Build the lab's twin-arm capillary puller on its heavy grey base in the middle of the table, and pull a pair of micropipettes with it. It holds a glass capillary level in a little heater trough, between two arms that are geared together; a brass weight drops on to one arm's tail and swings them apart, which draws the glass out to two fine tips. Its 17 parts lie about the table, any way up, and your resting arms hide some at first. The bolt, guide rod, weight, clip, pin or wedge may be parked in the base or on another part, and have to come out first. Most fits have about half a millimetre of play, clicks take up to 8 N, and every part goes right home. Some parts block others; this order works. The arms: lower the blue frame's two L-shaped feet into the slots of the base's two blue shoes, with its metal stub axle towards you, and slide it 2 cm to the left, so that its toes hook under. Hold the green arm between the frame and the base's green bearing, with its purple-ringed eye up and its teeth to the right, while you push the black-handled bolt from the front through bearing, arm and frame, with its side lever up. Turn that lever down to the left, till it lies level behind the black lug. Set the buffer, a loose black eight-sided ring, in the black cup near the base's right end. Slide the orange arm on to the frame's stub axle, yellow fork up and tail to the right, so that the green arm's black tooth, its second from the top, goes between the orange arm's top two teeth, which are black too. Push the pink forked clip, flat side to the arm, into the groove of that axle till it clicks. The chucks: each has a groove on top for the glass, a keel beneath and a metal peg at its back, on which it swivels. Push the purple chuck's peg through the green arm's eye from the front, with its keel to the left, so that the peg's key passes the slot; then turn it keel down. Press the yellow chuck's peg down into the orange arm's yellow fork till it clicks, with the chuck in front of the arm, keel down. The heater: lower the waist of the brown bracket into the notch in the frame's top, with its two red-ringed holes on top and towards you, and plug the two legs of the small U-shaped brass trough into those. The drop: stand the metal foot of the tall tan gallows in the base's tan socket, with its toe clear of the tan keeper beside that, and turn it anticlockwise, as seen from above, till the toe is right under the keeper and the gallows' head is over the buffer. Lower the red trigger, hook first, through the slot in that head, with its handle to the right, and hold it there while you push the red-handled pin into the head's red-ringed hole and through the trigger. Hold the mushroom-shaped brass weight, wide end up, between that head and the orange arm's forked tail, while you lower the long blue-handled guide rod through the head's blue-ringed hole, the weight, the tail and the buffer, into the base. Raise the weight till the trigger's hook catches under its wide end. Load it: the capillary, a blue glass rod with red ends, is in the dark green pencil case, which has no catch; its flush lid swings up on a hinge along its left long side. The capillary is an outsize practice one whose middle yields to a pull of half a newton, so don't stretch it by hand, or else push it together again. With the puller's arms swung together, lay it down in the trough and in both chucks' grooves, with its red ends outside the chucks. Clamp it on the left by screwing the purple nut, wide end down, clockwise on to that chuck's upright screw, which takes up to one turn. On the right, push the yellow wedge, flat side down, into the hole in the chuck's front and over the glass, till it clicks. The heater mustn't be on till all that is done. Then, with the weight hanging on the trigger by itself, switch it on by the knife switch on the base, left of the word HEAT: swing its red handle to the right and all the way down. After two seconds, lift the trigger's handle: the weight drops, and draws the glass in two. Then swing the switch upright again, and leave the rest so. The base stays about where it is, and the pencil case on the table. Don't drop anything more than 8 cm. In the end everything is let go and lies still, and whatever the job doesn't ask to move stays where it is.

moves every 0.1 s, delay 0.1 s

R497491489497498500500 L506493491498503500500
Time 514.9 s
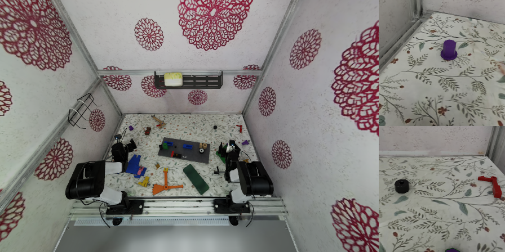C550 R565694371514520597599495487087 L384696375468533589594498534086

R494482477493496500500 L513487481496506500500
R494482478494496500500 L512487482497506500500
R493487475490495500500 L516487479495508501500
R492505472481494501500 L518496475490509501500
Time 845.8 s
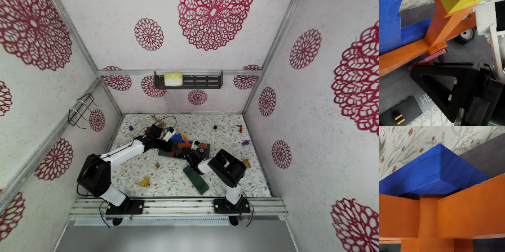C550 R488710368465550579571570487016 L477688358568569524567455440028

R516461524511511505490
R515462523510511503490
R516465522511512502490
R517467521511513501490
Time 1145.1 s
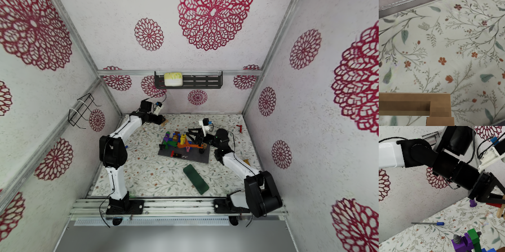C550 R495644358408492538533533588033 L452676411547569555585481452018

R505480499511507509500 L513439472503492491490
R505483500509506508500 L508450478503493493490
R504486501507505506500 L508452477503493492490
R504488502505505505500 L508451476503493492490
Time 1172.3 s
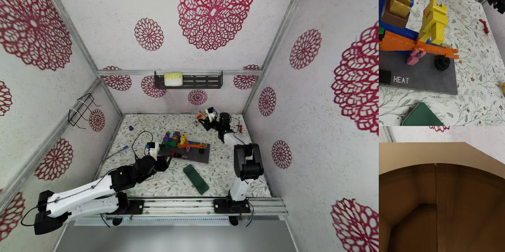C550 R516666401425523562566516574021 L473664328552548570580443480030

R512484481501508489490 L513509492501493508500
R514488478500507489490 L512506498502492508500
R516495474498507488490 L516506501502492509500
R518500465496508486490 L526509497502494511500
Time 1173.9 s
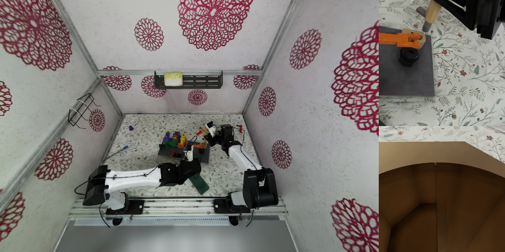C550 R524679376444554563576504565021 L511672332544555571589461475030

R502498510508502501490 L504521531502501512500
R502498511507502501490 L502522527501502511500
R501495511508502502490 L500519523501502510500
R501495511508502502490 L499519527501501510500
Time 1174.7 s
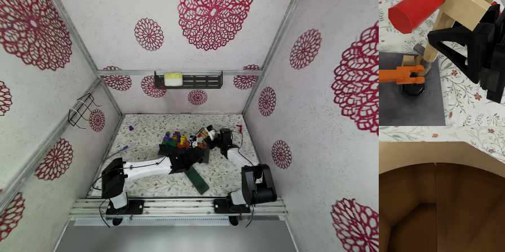C550 R524687376444553563576503565021 L515677348542556571590468472030

R502486510506502501490 L494516513499500508500
R502487509506502501490 L494517513499499508500
R502487509505502501490 L494517513499499508500
R502487509505502501490 L494518513499499508500
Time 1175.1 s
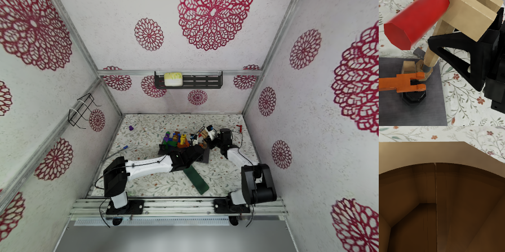C550 R524686376444552564576503565021 L516678351543556571590469470030

R502487509505502501490 L493518511499499508500
R502487509505502501490 L492516508499498508500
R502487509506502501490 L493515506499498507500
R502488509505501501490 L493514504499498507500
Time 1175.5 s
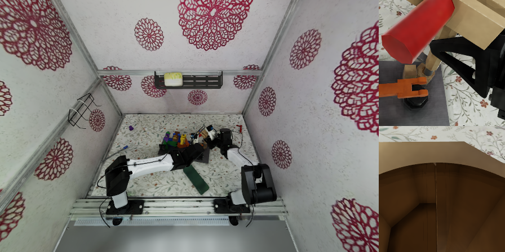C550 R524686376444552564576502565021 L516679353542556571590470470030

R501489507504501501490 L492515504499498507500
R501491506503501501490 L492515504499498507500
R501491506503501501490 L492515504498498507500
R501491506503501501490 L492516504498498508500
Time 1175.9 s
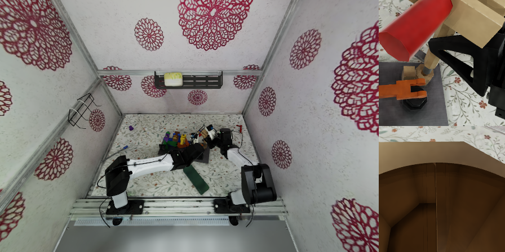C550 R524686377444551565576502565021 L516679353543555571590470469030

R501491506503501501490 L492516504498498508500
R501491506503501501490 L491516504498498508500
R501491506503501501490 L490517504498498508500
R501491505503501501490 L490518503498498508500
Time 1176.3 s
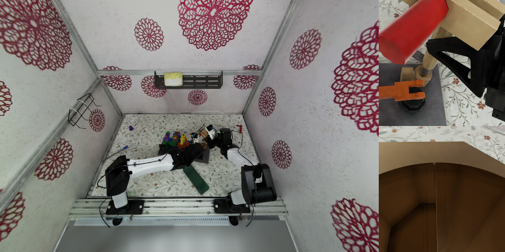C550 R524685377444551565576501565021 L516678353543555571590469469030

R501492505 L490518504498498508500
R501493504 L490518504498498508500
R501494503 L490518504498498508500
R502494503 L490518504498497508500
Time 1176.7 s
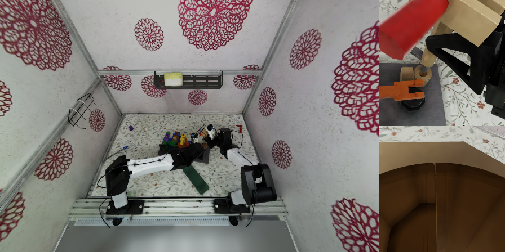C550 R524685378444550566576501565021 L516678353543555571590469469030

R502495503 L490518504498497508500
R501495503 L490516503498497508500
R501495503 L490514503499498507500
R501495503 L490512503499498507500
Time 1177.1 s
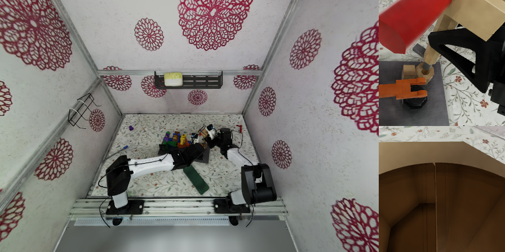C550 R524685378444550566576501565021 L516680353542556571590470469030

R502495503 L491512503499498506500
R501495503 L491512503499497506500
R501495503 L491512503499497506500
R501495503 L491511503499497506500
R502495503 L491511503499497506500
R502495503 L491512503499497506500
R502499502 L491511503499497506500
R502503501501502501490 L491512503499497506500
R502504501 L491511503499497506500
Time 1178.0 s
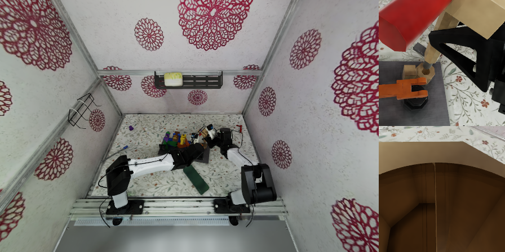C550 R524684378444549567576500564021 L516680353542556571591471469030

R502507500 L491511503499497506500
R502512497 L491512503499497506500
R502514496 L491512503499497506500
R502514495497501500490 L491511503499497506500
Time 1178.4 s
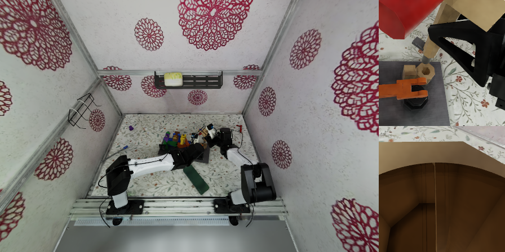C550 R524684379444547568577499564021 L516680353542556571591471469030

R502511496 L491512503499497506500
R502510496 L491511503499497506500
R502511496 L491512503499497506500
R503512496 L491512503499497506500
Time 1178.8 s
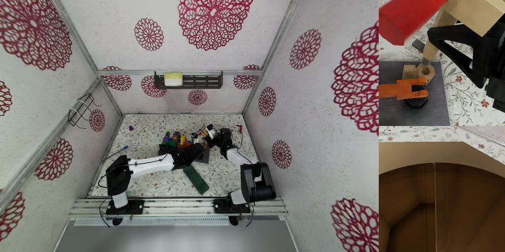C550 R524685379444547568577499563021 L516680353542556571591471469030

R503512495 L491511503499497506500
R502512495 L491512503499497506500
R502511495498501500490 L491511503499497506500
R502511495 L491511503499497506500
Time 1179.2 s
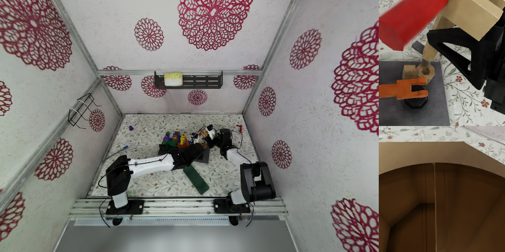C550 R524686379444547568577500563021 L516680353542556571591471469030

R502511495 L491511503499497506500
R502511495 L491511503499497506500
R503510496 L491512503499497506500
R503510496497502500490 L492510503499498505500
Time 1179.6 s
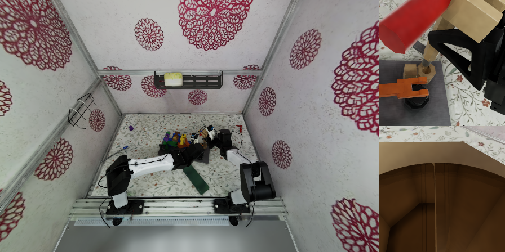C550 R525686379445547569578499563021 L516680353542557571591472469030

R502510496497502500490 L493507503500498504500
R502509495 L495504502500498503500
R502509495 L495504501500498503500
R502509495 L496504501500499503500
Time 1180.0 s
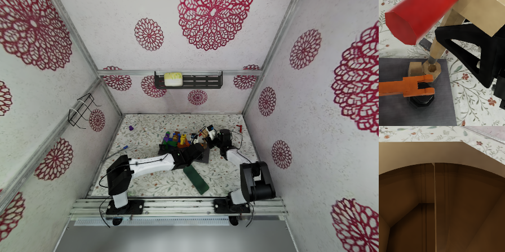C550 R525687379445547569578500562021 L515682353540558571592473470030

R502509495 L496503501
R501509495 L497503501
R501509495 L497503501
R501509495 L497503502
R501509495 L497503501
R501509494 L497503501
R501508495 L497503501
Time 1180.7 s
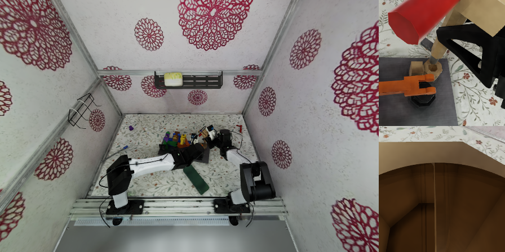C550 R525687379446548569579500562021 L515682353540559571592474470030

R501504497 L497503501
R500502499 L497503501
L497503501
L497502502
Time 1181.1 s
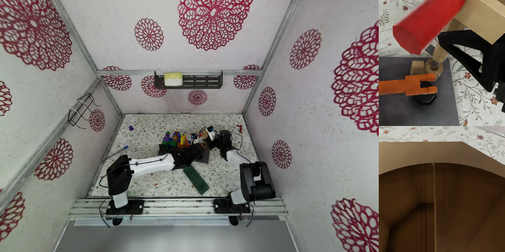C550 R525689378446549569579501562021 L514682353539559571592475471030

L498501501
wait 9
R500499499
hold
hold
hold
hold
hold
hold
hold
R501501500
R501502500
R501503500
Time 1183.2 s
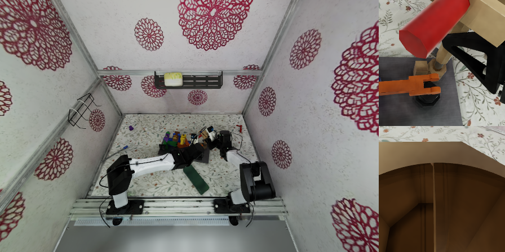C550 R525689378446549568579501562021 L514683354538559571593475471030

R501503500
R501503501
R501503501
R501504501
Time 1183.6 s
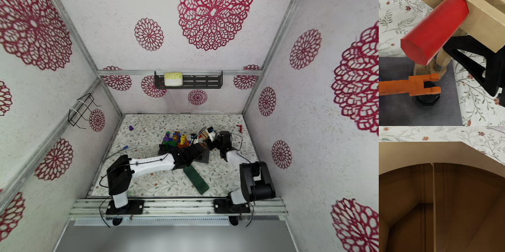C550 R525690377446549568579501562021 L514683354538559571593476471030

R501504501
R501505501
R501506501
R501506501
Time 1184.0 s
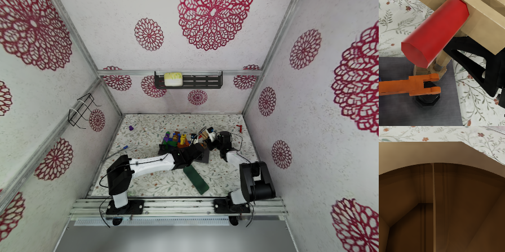C550 R525690377446548569579501562021 L514683354538559571593476471030

R501505501
R501505501
R501505501
R501504501
R501504501
R501504501
R501504501
R501504501
R501504500
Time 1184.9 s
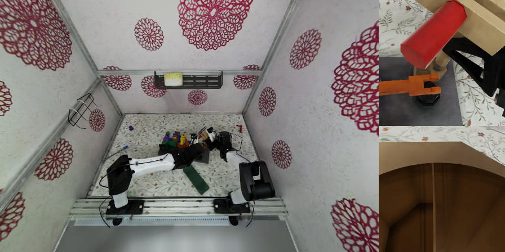C550 R525691378446548569579501562021 L514683354538559571593476471030

R500502500
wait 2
R500504500
R500507500
R500508500
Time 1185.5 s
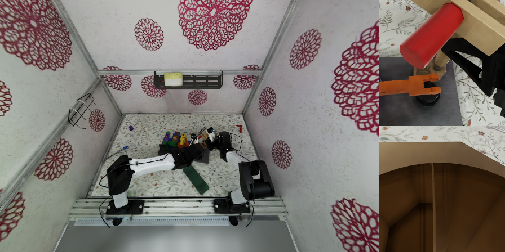C550 R525692378446549568579501562021 L514683354538559571593476471030

R500508500
R500508500
R500508500
R500508500
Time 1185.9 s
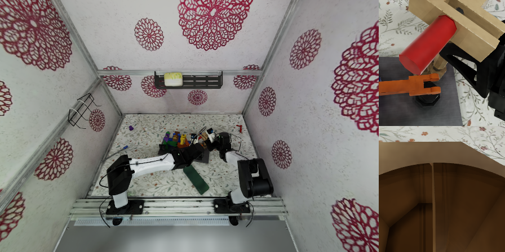C550 R525695378446549568579501562021 L514683354538559571593476471030

R500508500
R500507500
R500504500
hold
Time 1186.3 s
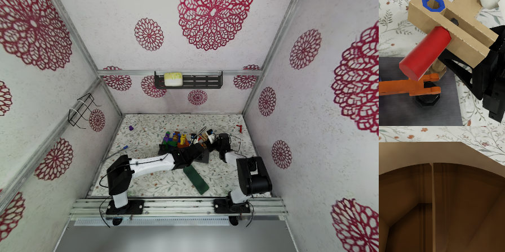C550 R525697378446549568579501562021 L514683354538559571593476471030

hold
hold
R501503499
R501506497498500499490
R501509496497500499490
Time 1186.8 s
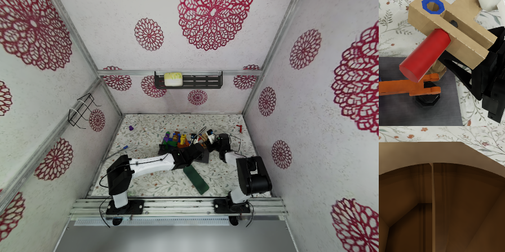C550 R525697378446549568579501562021 L514683354538559571593476471030

R501511494495500499490
R502514493494500498490
R502517492493501498490
R502516492493501498490
R502516492493501498490
R503516492493501498490
R503516492493501498490
R502512494495501499490
R502507497497500499490
R501503499499500499490
R500499501501500500490
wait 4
R500502499499496500490
R500505497498494499490
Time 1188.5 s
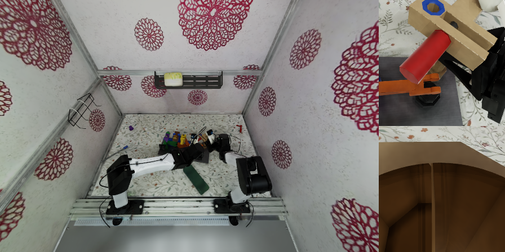C550 R525697378446548569579501562021 L514683354538559571593476471030

R499507495497492499490
R499506496497488500490
R498506496496485500490
R498506496496483499490
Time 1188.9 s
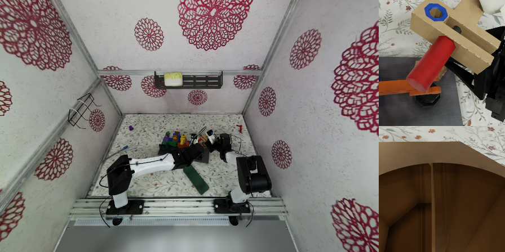C550 R525697377440547565574500567021 L514683354538559571593476471030

R498506496496481498490
R498506496497480498490
R498505495497479498490
R498505495498478498490
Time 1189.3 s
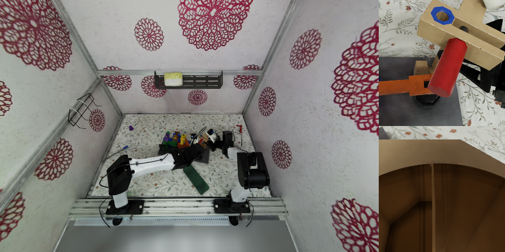C550 R525697377430548553561502579021 L514683354538559571593476471030

R499505495498478498490
R499505495499478498490
R499505495500479498490
R499505495500480497490
